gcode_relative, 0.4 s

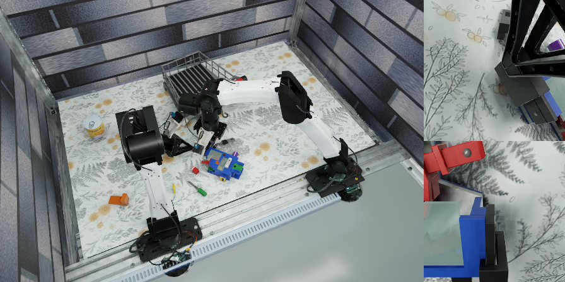R 270 58 49, -1 0 -100, 74 67 0, 22. L 281 139 43, -11 -83 -55, -89 -18 43, 17. Camera -344 303 955, 55 -22 -81, -38 -92 0

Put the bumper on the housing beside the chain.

T1 G91 G1 X0.6 Y0.0 Z-0.8 A0.0 B0.0 C0.0 S21.4
